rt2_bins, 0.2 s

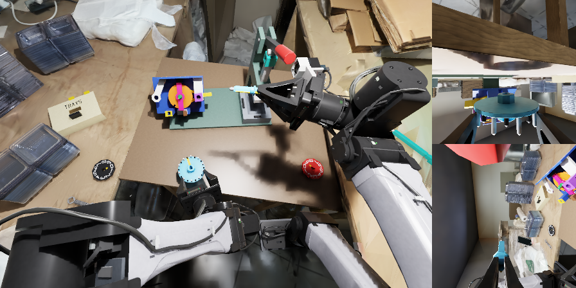R 265 -100 316, 41 91 -1, 0 -1 -100, 7. L 164 58 64, 82 28 -50, -32 95 0, 65. Camera 32 10 599, 41 -4 -91, -6 -100 1

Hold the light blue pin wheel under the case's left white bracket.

0 128 128 128 128 128 128 255 128 129 128 129 128 128 188
